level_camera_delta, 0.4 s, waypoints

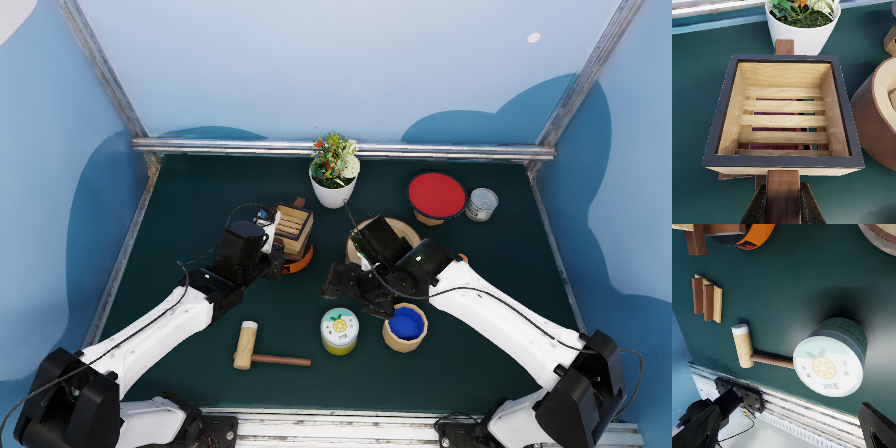R 24 719 309, -50 86 9, 85 51 -14, 94. L -129 746 443, 28 62 73, 94 -3 -34, 20. Camera 901, 1 83 56, 100 -1 0

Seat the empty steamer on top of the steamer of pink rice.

R500515485497481460500 L490507517510488500480
